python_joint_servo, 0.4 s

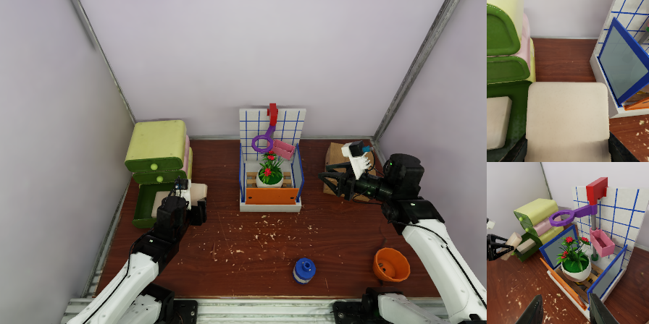R joints 1 60 53 -14 -47 -5, 313 -171 308, 59 76 -29, 73 -65 -21, 42. L joints -19 48 26 -6 -9 -11, 298 229 174, 87 -14 -48, -10 -99 9, 64. Camera -117 54 883, 63 2 -78, 1 -100 -1
right.servo_j([0.026, 1.056, 0.921, -0.238, -0.827, -0.088])
right.gripper.move(0.042)
left.servo_j([-0.328, 0.844, 0.458, -0.102, -0.161, -0.195])
left.gripper.move(0.064)

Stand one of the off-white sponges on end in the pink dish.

right.servo_j([0.131, 1.166, 1.025, -0.246, -0.824, -0.008])
right.gripper.move(0.049)
left.servo_j([-0.525, 0.920, 0.440, 0.245, -0.307, -0.209])
left.gripper.move(0.063)
